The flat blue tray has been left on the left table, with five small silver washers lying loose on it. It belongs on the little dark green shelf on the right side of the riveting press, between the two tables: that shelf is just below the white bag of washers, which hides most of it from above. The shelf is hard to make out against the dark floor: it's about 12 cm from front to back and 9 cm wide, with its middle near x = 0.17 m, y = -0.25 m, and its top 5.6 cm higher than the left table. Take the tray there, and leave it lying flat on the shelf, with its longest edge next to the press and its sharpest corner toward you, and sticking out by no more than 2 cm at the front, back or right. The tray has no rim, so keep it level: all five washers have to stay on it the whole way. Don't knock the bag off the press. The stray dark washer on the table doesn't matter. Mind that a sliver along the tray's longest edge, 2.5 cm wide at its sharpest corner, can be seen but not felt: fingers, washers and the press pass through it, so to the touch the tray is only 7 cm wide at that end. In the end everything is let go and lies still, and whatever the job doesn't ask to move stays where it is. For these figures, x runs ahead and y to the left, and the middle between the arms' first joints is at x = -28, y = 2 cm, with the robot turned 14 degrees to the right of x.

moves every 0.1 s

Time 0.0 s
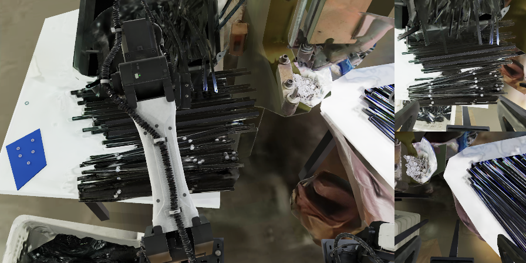C562 R615666358499589546600501502094 L477663359498588548600500504094

L490504498501499500500
L479509496503497500500
L468513494505496500500
L465511494508497500500
L465508496511499501500
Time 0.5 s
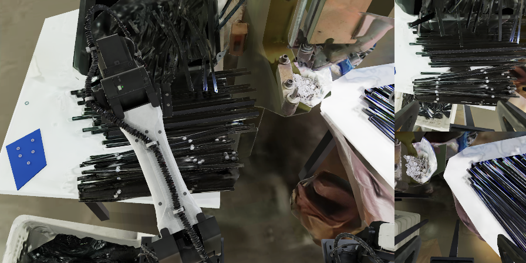C562 R615666358499589546600501502094 L465670355494588546599500514094

L478502501510502501500
L479503503510503502500
L476504503511502502500
L467510500511500501500
L477504501509501502500
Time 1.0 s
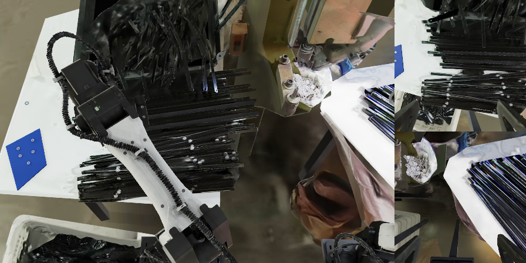C562 R615666358499589546600501502094 L452677352490586550598499521094

L478503504510503503500
L475505505511502503500
L467512502511500502500
L476506503510501502500
L476506506510502503500
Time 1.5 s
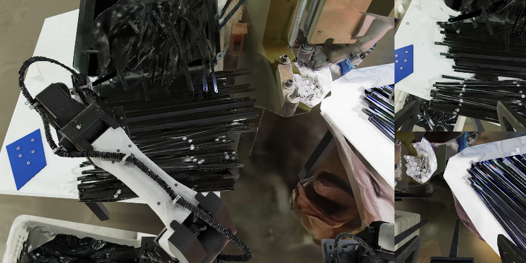C562 R615666358499589546600501502094 L441682350486582556597499526094

L472510508510502503500
L464517505510499502500
L473512506508501502500
L473511507509501502500
L471510508510501503500
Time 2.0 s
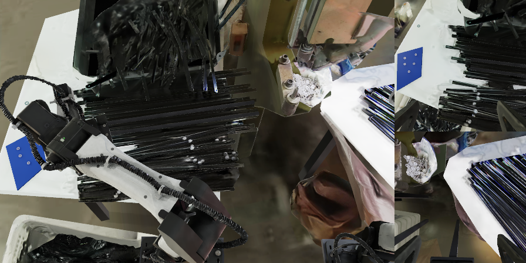C562 R615666358499589546600501502094 L429688349481578560595499531094

L464517505510499503500
L473513506508500502500
L473512507509501503500
L470511508510501504500
L464518505510499504500
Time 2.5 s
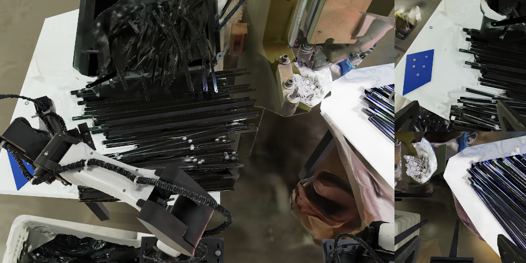C562 R615666358499589546600501502094 L417696348477574564593498536094

L473514505508500503500
L473513506509500504500
L470513508510500505500
L465520506510499505500
L474516505508499503500
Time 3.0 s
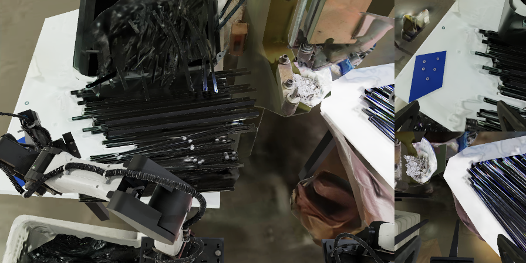C562 R615666358499589546600501502094 L405706348472569566591499540094

L474514506509499504500
L471513507510499504500
L466521506510498503500
L475518504508498501500
L477518505509499502500
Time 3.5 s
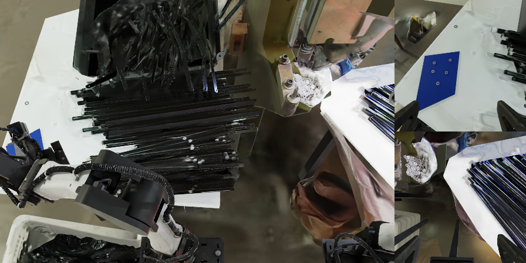C562 R615666358499589546600501502094 L395715348467565568590500544094

L478516506509499503500
L476519506509499503500
L480520504508499501500
L486511504507500501500
L489507504507500502500
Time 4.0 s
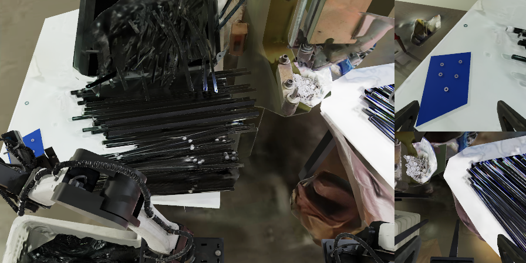C562 R615666358499589546600501502094 L387723348463561570589500546094

L492506504506501501500
L493509504506501500500
L495511503505501499500
L496509502505501499500
L496507502505501500500
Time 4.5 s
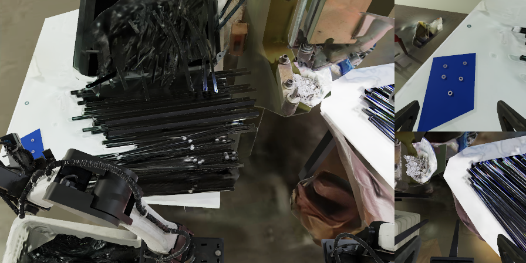C562 R615666358499589546600501502094 L385726348462559571589501546094

L496507502505501499500
L497508502504501499500
L499507502504501498500
L500503502504501499500
L500501502504501499500
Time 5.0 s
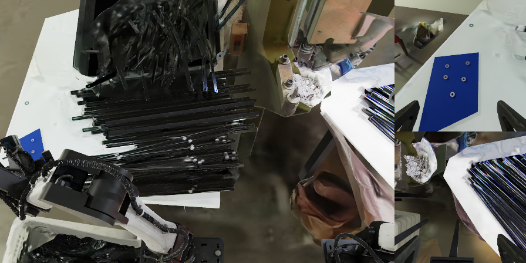C562 R615666358499589546600501502094 L383728349461558572588501547094

L501501502503501498500
L502502501503501498500
L502503501503501498500
L502503501503501498500
L502503501503501498500
L502503501503501497500
L503503501503501497500
L502503501503501498500
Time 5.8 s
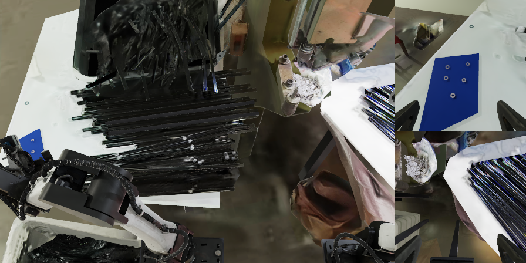C562 R615666358499589546600501502094 L383728349461557572588501547094

L502502501502501498500
L502503501502501498500
L502503501502501498500
L502503501502501498500
L501512500502500497500
L500520499503500497500
L500520498503500497500
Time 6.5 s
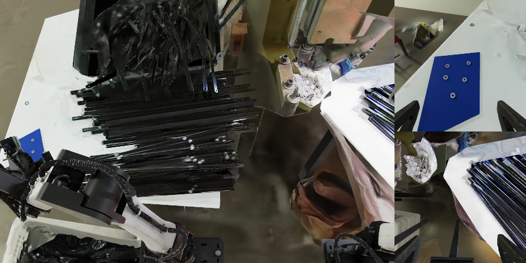C562 R615666358499589546600501502094 L383731349461557572588500547094

L500520498503500497500
L499514500503500499500
L499513501503501499500
L501513501
L501511501
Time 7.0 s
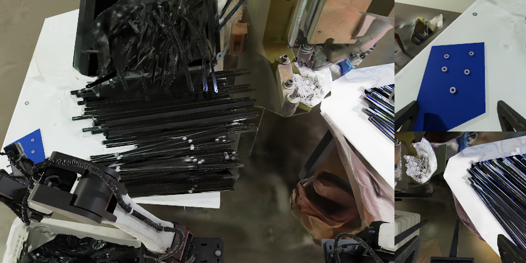C562 R615666358499589546600501502094 L383737348462557572588498548094

L501510501
L501509501
L502510500
L502511500
L503508500
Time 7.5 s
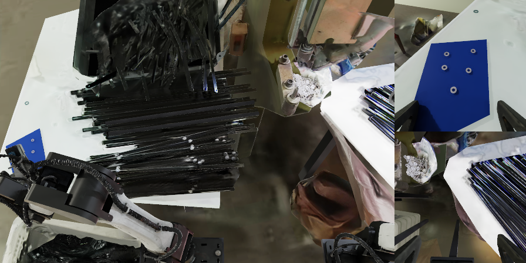C562 R615666358499589546600501502094 L382739348461556573588499547094

L503508500
L504508499
L505508499
L505508499
L505508499
L505508499
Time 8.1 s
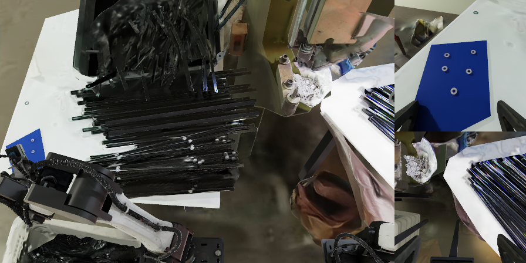C562 R615666358499589546600501502094 L382739348461555574588499547094

L505508499501500497500
L504508499
L504507499
L504508499499500497500
L504508499499500497500
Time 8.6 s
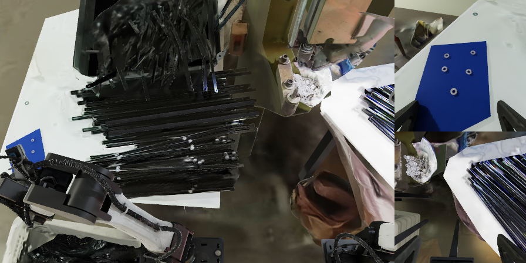C562 R615666358499589546600501502094 L382739348461554574588499547094

L505508499499500497500
L502504499499500498492
L499501500500500500492
L499501500500500500487
L499501500500500500491
hold
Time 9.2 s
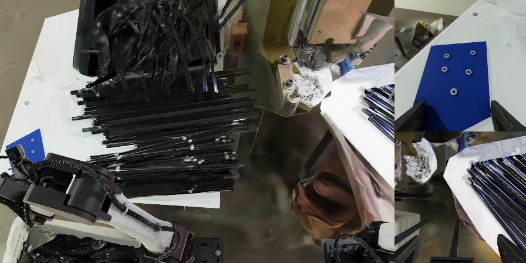C562 R615666358499589546600501502094 L382739349461554574588499547078

hold
hold
hold
L500501500499500500478
L500501500499500500478
L500501499499499500482
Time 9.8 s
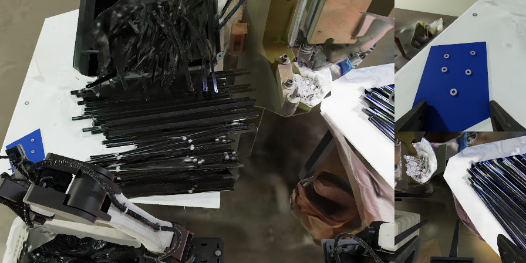C562 R615666358499589546600501502094 L382739349461554575588499547075

L500501499499500500482
L500501499499499500482
L500498499
L500495499
L501487499
L501479499
L504467498500500500490
L507455497
L512443495
L516436493501502503490
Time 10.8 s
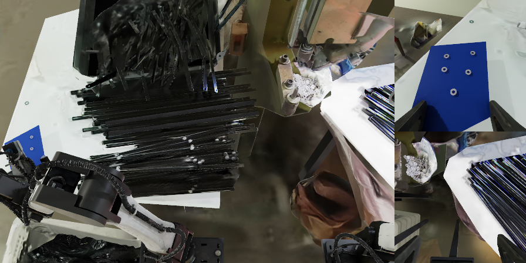C562 R615666358499589546600501502094 L384731348462555574588498547075

L514451494
L511470496
L509486499
L508490500
L505487501
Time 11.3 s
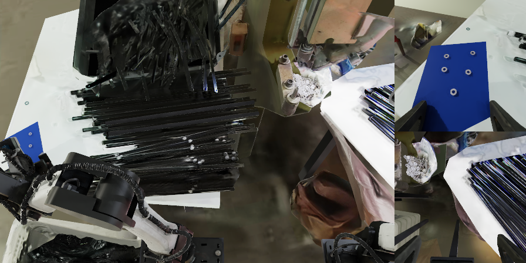C562 R615666358499589546600501502094 L386725346463556574588496547075

L503484501501502503490
L502483502501502504490
L501483502502502504490
L500482502502502505490
L500482502502502505490
L500482502502502505490
L500482502502502505490
L500482502502502505490
L505476499502501505490
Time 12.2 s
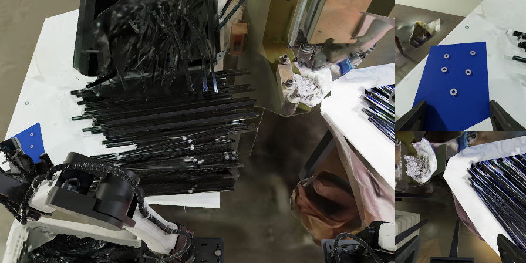C562 R615666358499589546600501502094 L387725346464557574588495547075

L510470496501500505490
L522463492501498504490
L530462489501497503490
L537468487500496501490
L539475488500494500490
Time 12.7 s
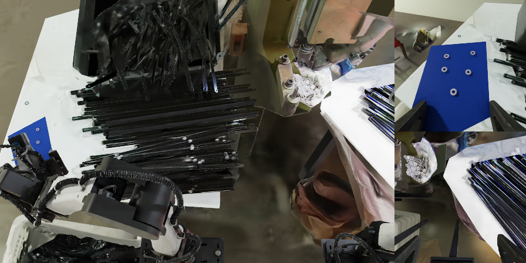C562 R615666358499589546600501502094 L398712343460553575588499547075

L539481489499493498490
L528489492499494498490
L529491494499495498490
L533495495499495498490
L542495494499494498490
